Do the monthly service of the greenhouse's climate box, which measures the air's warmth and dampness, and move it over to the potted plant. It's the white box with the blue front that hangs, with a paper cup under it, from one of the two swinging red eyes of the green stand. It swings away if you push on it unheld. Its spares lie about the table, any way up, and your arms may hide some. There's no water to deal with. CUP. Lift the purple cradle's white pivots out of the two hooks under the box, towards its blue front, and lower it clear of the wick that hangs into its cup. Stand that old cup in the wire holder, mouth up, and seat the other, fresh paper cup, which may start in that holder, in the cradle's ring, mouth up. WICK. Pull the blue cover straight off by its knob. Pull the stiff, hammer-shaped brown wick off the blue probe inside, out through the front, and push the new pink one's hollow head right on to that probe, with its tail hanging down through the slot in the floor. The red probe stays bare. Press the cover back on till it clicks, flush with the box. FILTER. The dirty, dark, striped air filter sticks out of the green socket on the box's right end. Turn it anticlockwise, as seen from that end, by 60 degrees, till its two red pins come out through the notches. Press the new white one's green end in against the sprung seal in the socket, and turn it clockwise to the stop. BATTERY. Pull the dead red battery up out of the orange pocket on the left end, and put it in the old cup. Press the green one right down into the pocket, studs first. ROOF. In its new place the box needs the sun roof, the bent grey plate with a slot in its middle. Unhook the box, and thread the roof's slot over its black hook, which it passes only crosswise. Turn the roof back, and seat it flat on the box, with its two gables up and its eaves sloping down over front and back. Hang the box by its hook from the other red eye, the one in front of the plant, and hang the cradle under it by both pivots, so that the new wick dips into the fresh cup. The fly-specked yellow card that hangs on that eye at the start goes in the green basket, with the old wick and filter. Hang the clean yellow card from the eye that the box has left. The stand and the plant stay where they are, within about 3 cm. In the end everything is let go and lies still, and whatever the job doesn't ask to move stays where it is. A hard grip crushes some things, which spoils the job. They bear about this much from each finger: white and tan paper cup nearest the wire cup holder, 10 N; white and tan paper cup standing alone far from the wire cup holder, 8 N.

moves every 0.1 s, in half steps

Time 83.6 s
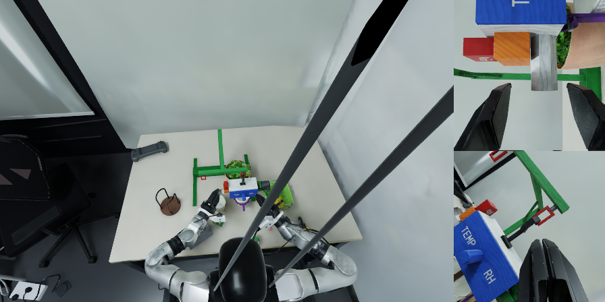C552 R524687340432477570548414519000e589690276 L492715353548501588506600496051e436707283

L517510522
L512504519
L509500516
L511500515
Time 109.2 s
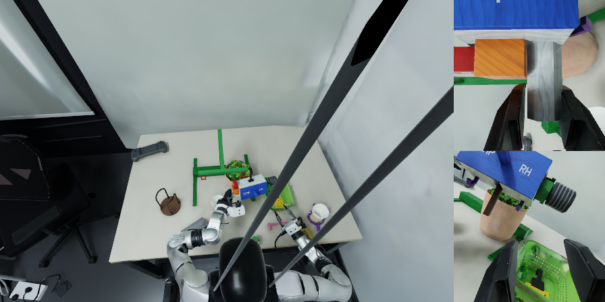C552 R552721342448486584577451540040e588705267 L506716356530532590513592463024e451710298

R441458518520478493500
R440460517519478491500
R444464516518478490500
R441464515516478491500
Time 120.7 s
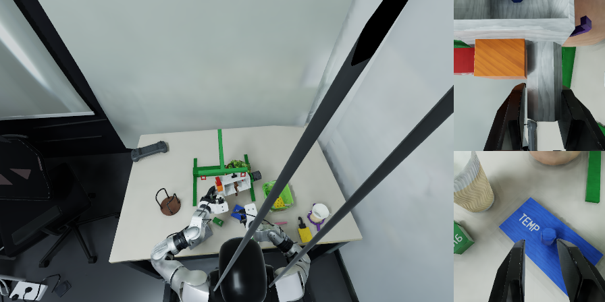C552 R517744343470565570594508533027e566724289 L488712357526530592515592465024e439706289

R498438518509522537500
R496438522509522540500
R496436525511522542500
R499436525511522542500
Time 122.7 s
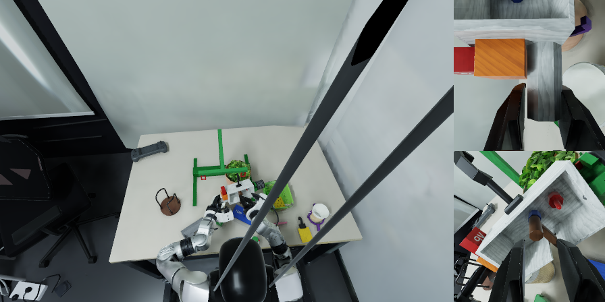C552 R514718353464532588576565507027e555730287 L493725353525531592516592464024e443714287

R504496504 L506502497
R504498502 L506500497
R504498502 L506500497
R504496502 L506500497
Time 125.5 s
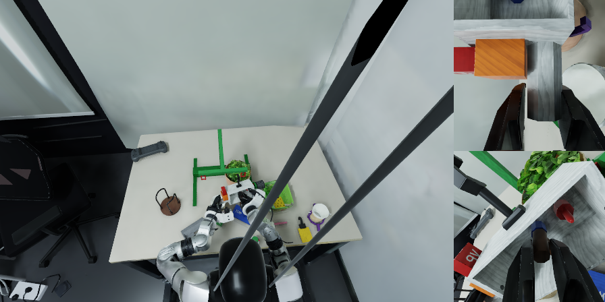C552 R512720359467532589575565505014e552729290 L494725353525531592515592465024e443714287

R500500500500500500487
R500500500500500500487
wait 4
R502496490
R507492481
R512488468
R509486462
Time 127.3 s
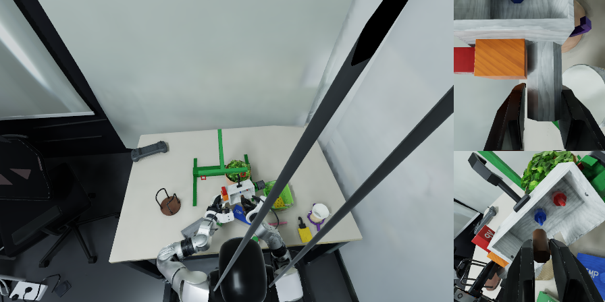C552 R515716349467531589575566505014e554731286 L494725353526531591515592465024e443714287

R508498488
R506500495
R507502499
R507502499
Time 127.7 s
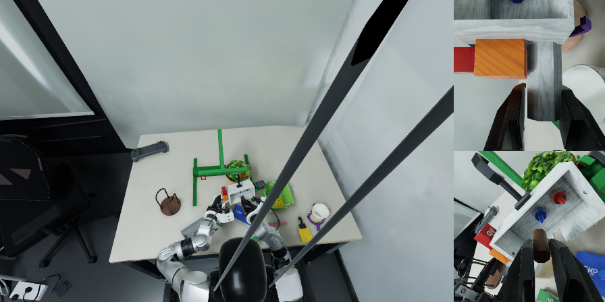C552 R515715348467531589575566505014e554731286 L494725353526531592515592465024e443714288

R506502497
R504502499
R504502499
hold
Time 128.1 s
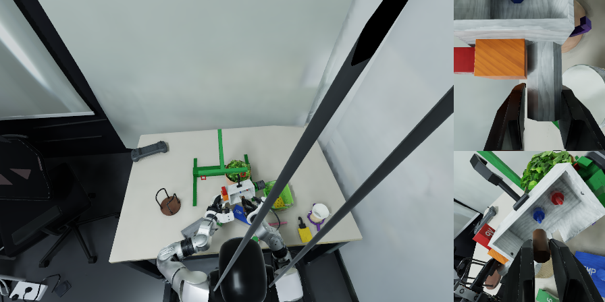C552 R515715348467532589575565505014e555731285 L494725353526531592515592465024e443714287

hold
hold
hold
L474484492499494501490
L450468483499488501490
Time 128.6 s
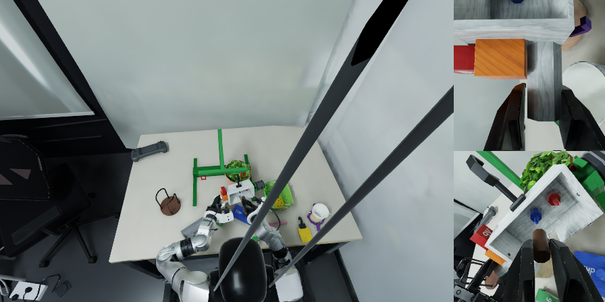C552 R516715348467532589575565505014e555731285 L492724352524531592515593465024e442713287

L444464483499486499490
R525496515502500490490 L449470482497486497490
R551490529504498478490 L447470480497486497490
R567488542504498472490 L440468481497486497490
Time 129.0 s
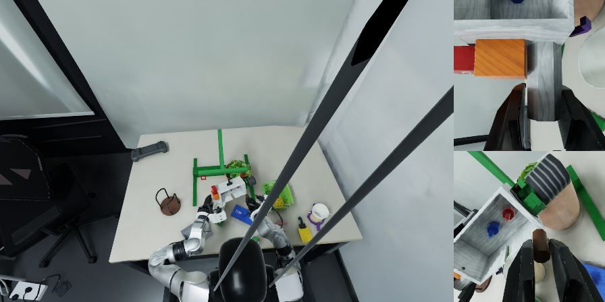C552 R521714351470533590581558506014e560728287 L482717350517530594518593467024e437709283

R567494544499500472490 L462480488497490497490
R567500547494502470490 L482492495
R556502541494502476490 L496504498
R554512542491504473490 L496506498
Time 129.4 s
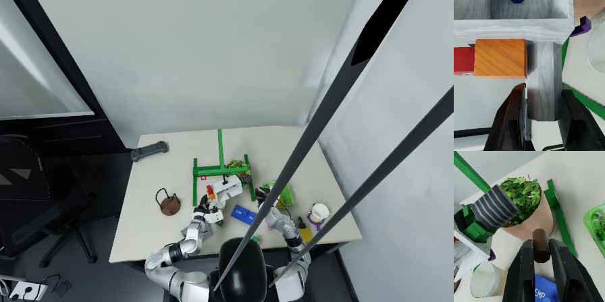C552 R532715358476540589590542505014e567721292 L479714349514530594520593468024e435708281

R559518547489506470490e507470526 L496506498
R548514538491506475490e499480523 L496506498
R553518538489508473490 L497506500
R562518541487512468490 L497506500
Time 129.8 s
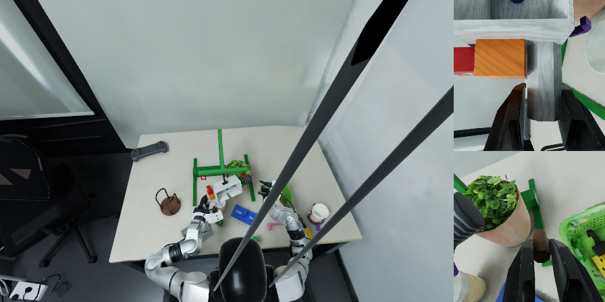C552 R540718364486549586596527501014e568716295 L479715349514530594520592467024e435708281

R551512535490510477490 L497504500
R554516530487514477490 L497502500
R564514532486518472490
R572516532483524467490e487472528
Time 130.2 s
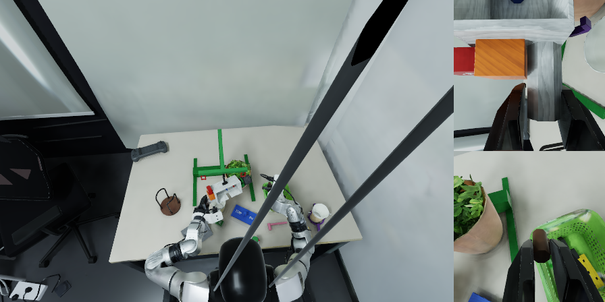C552 R549720369500557582599511492014e569711299 L479715349514531594520592467024e435708281

R571524522482530468490e482480525
R556536509482532471490
R550542501483534472490
R524556500490522482490
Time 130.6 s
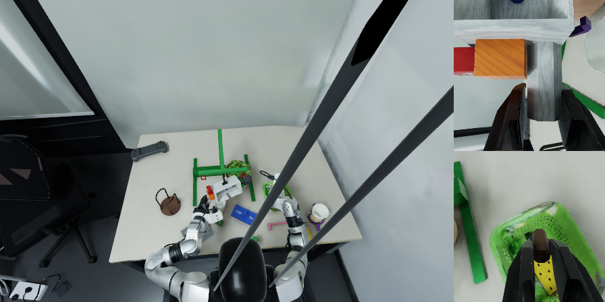C552 R558728370523564573597492476014e566711301 L479715349514531594520592467024e435708281

R515554502496514490490
R510548505502506496490
R505528506
R504520507 Le503510497
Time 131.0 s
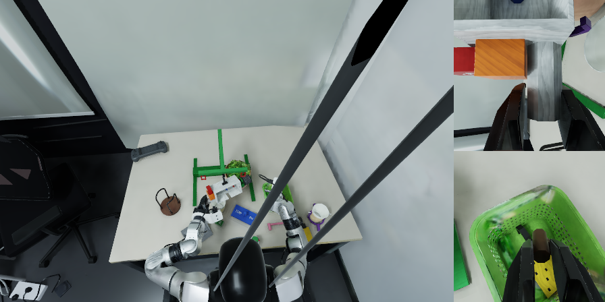C552 R560737370528564571596488473014e565714300 L479715349514531594520592466024e435708281

R501520507 Le503510497
R501522504 L500496503
R501518504 L501494501
R503512506
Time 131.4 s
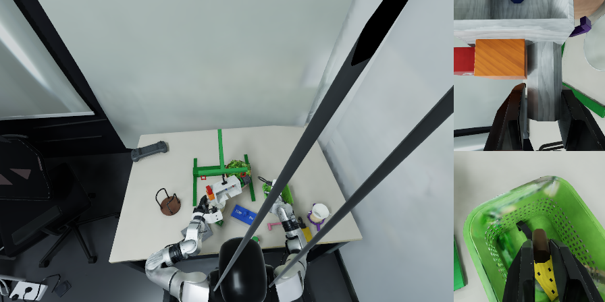C552 R559741370528564571596488473014e565716299 L479715349514531594520592466024e436709281

R503512506
R504512504
R501512504
R501508504
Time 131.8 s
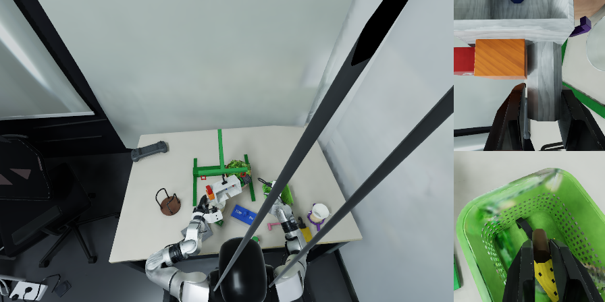C552 R560744370528564571596488473014e565717298 L479715349514531594520592467024e436709281

R501502504
R504498504
R501496504503502500514
R501496504501502499507
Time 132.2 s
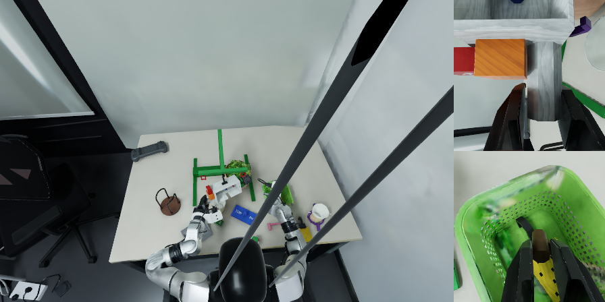C552 R559745370528564572596489473018e565717298 L479715349514531594520592467024e436709281

R501496504
R501494504
R501494504
R501494504
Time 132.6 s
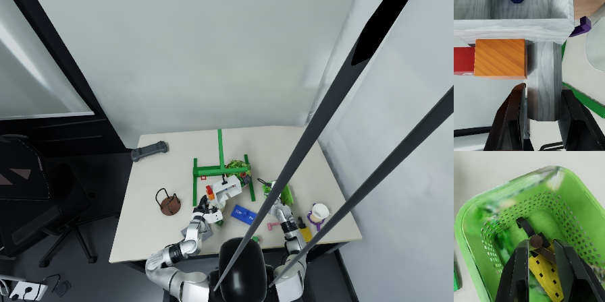C552 R560745370529564571595488472021e564717298 L479715349514531594520592467024e436709281

R500496503
R500496503
hold
hold
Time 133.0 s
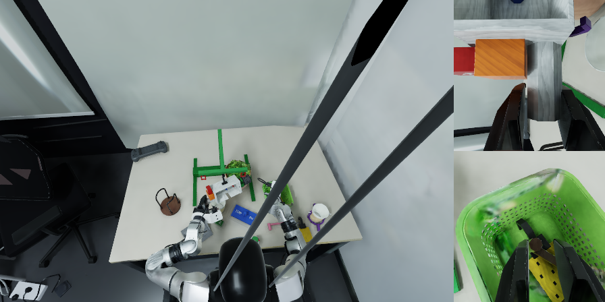C552 R560744370529564572595488472021e564717298 L479715349514531594520592467024e436709281

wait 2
R490476477
R478450452
R480442440503488506500
R495450440505478512500
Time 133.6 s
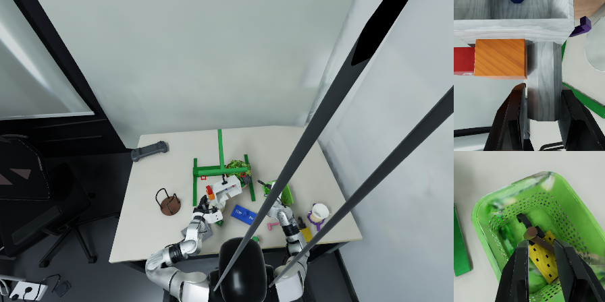C552 R558738365529563572595488472021e566718296 L479715349514531594520592467024e436709281

R508470449508474512500
R506480456509472513500
R502492458509472513500
R501496456511472512500
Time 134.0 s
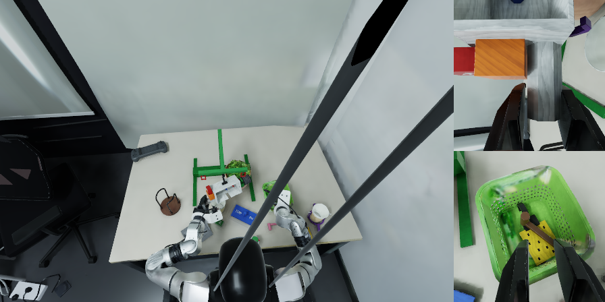C552 R560735355511561578599497488021e575718285 L479715349514531594520592467024e436709281

R494502452511472512500
R491504449512474511500
R490508450511478509500
R487512450510480508500
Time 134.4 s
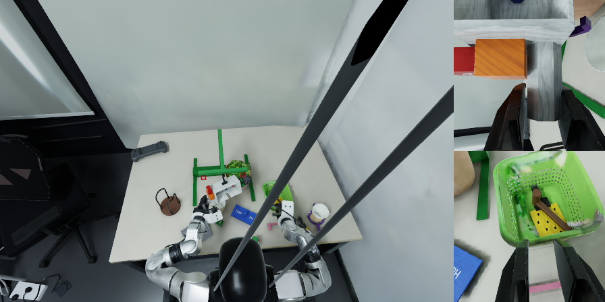C552 R558738347496559581600504502021e579719274 L479715349514531594520592467024e436709281

R487516450510482508500
R486520448508484506500
R482528444508486506500
R480534442507488505500
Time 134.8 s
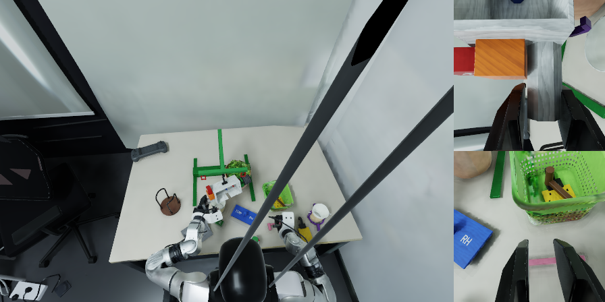C552 R556743336485555582599508512021e579720260 L479715349514531594520592467024e436709281

R483532448506490503500
R480532456507492499500
R481532464507496496500
R482532468506498495500
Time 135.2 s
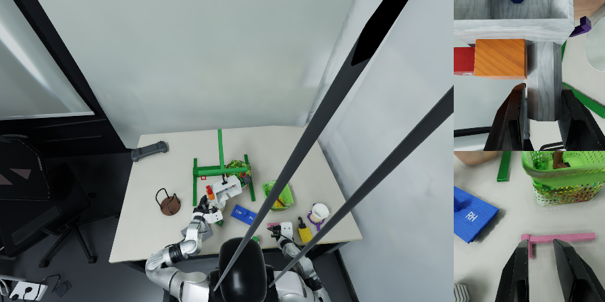C552 R553748330483551584599507515021e576721250 L479715349514531594520592467024e436709281

R483526472503496494500
R484524474
R487522477500498497500
R490522477
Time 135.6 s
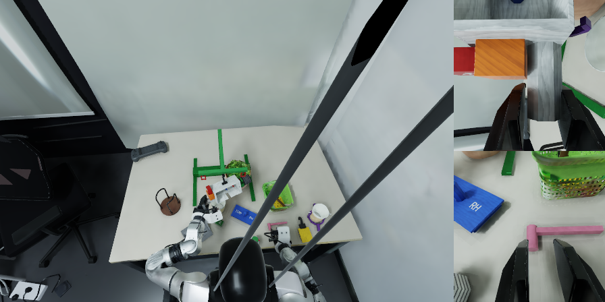C552 R551750328484548586599504517021e574721246 L479715349514531594520592467024e436709281

R491524475
R491524475499500499500
R490524477
R493518480
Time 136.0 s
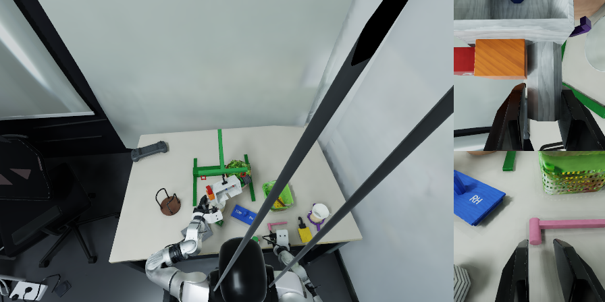C552 R550752326485547587599502516021e573721244 L479715349514531594520592467024e436709281

R492514483
R497512484
R497512484
R497512484
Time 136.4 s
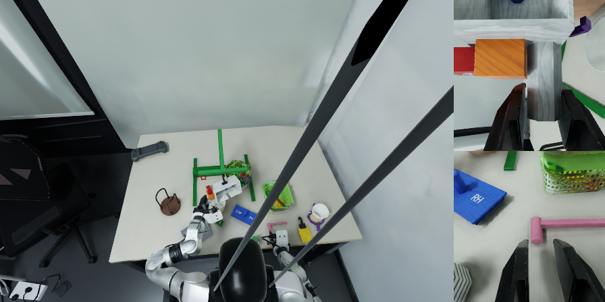C552 R550753326484547587599502517021e573721244 L479715349514531594520592467024e436709281

R497512484
R496508490
R497504494
R497502497
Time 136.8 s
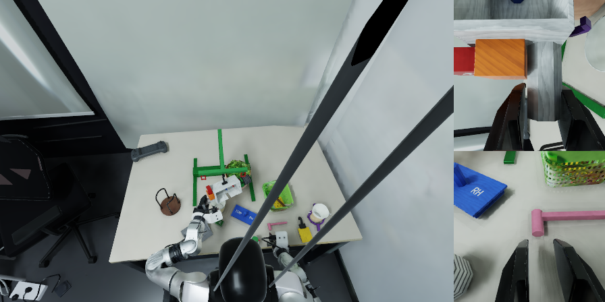C552 R550754324484548586599502517021e573721243 L479715349514531594520592467024e436709281

hold
hold
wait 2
R498508513
R496516522
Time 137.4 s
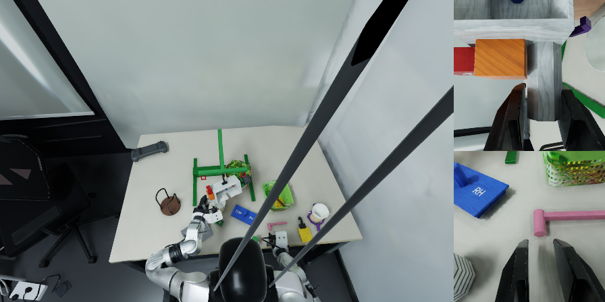C552 R549754325484548586599503517021e572722244 L479715349514531594520592467024e436709281

R497522524500500497500
R501522516
R499518514
R501514516
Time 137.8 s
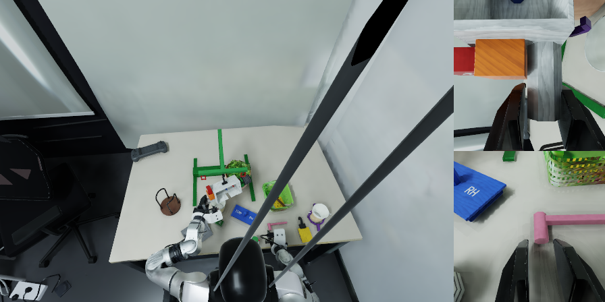C552 R549757329484548586599502517021e571724247 L479715349514531594520592467024e436709281

R499512517
R501510516
R499510514
R499510511
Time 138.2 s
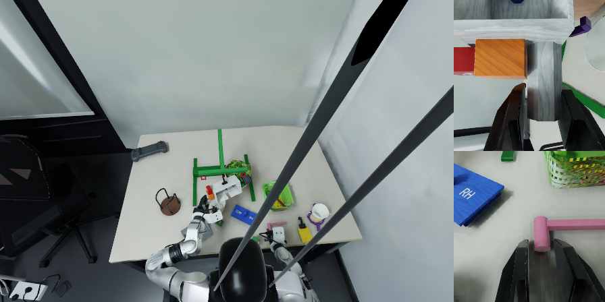C552 R548759331484548586599502517021e571726249 L479715349514531594520592467024e436709281

R500508508
R500506503
R501506499
R501506499
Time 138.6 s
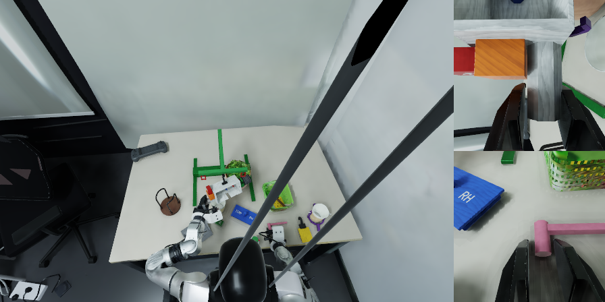C552 R548759332484547587599502517021e571726250 L479715349514531594520592467024e436709281

R501506499496498498480
R501506499496498498480
R501506499497500500487
R501506499497500500487
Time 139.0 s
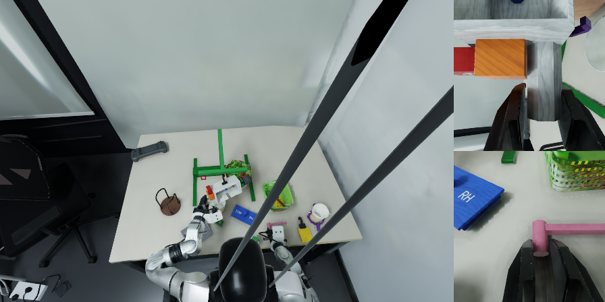C552 R548759332484548587598502517014e571726250 L479715349514531594520592467024e436709281

R501506499497500500487
R501504499
R503504497
R501504499
hold
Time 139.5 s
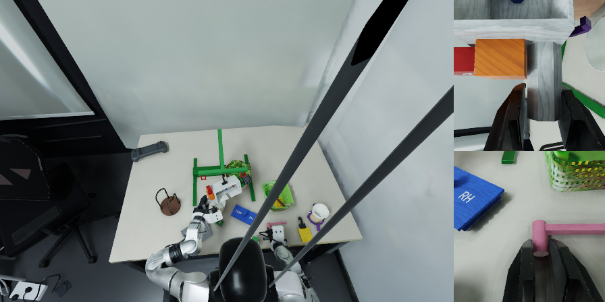C552 R548759332484548586598502517014e571726250 L479715349514531594520592467024e436709281

R501504499
R503504497
R503504497
R501504499
R501504499
R500474497
R499442496500498503490
R496434496
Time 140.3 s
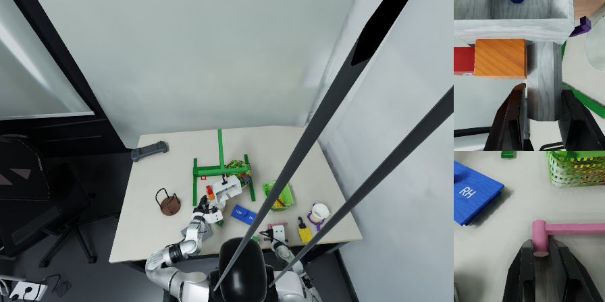C552 R548756330483552584598502518014e572725250 L479715349514531594520592467024e436709281

R483422493512494522490
R475428482512492535490
R471424483515490543490
R469420496516488545490
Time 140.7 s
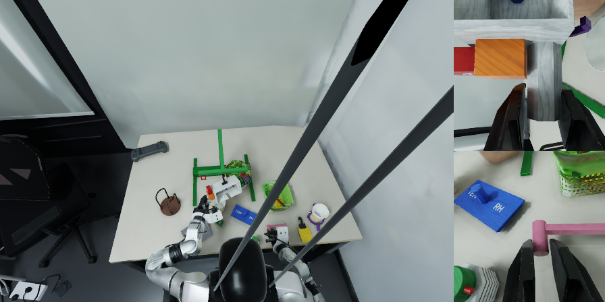C552 R545748326471547583595520522014e574722246 L479715349514531594520592467024e436709281

R467424505515488546490
R467430511512486546490
R467432514512488546490
R468436518510488547490
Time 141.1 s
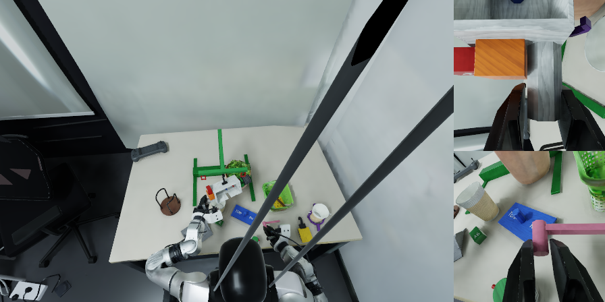C552 R538739327453534582585543531014e575721247 L479715349514531594520592467024e436710281

R471440521509488546490 L511498509515504502490
R470440524508488547490 L523496517531506504490
R469442523506490546490 L530494524541508506490
R469442523505490547490 L530492524544508506490
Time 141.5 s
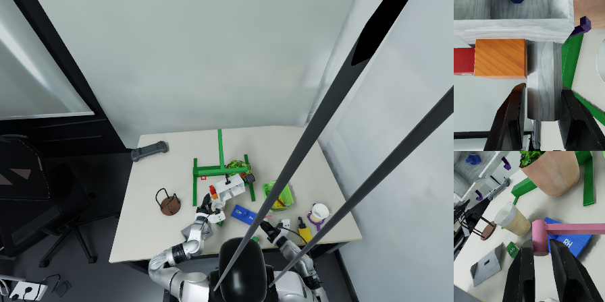C552 R532730331440518578568562538014e575723252 L483715351517515597518597482024e438713281

R467444527505488547490 L530492524545508508490
R466446528505486547490 L533494524545508508490
R467448535503488545490 L533494524544508506490
R467450538502488547490 L531494523544510506490
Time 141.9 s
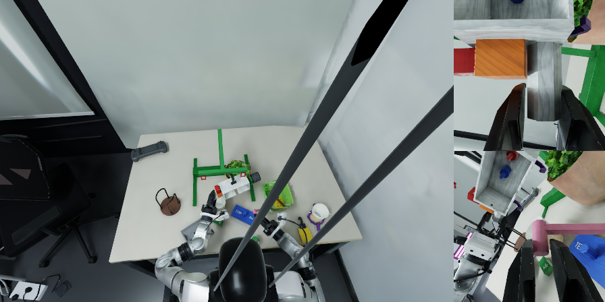C552 R526722336431501572546577543014e573727260 L488714355521490597515599507024e442718282

R468452545502488544490 L530492521542510508490
R471458545501490540490 L530492519538508506490
R478466541501492531490 L525496515529506506490
R483470535502494526490 L518496511524504505490
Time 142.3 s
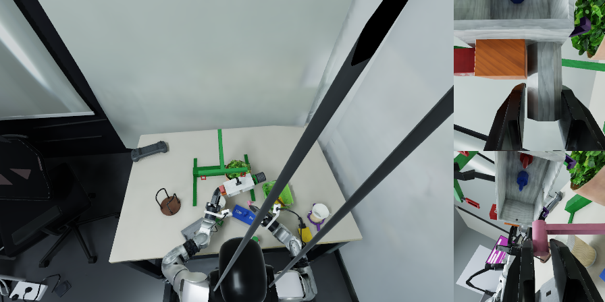C552 R520717343427487568526585545014e569729269 L492714358526470592513595527024e447721285

R486474529503496521490 L514496509520504504490
R489474526503496519490e470512530 L514494506515504502490
R490476522505498514490e469512525 L511496506513504502490
R496476520505500512490 L510496505510504502490
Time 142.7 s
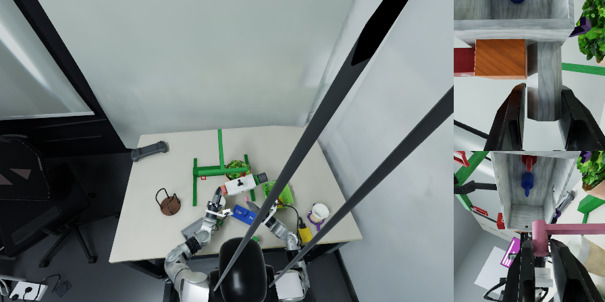C552 R517715346426480565516588545014e565731274 L494714359528463589512593535024e449721287

R499476520505502509490 L510496505508504500490
R496474520507500510490 L510494505508502500490
R496472520505500512490 L510494505508502500490
R495476515507500510490e476506519 L508494503508502500490
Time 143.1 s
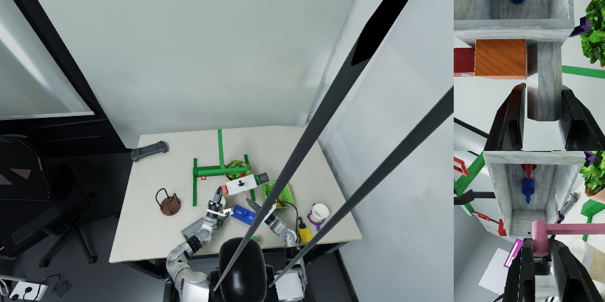C552 R516714348427478564513588545014e563731276 L495714359529459587512591539024e450721287

R497480508505500509490e480506513 L506496503506502500490
R501482507507502505490 L506496503
R507482507507504502490 L504496502
R504480507507502502490 L506494500
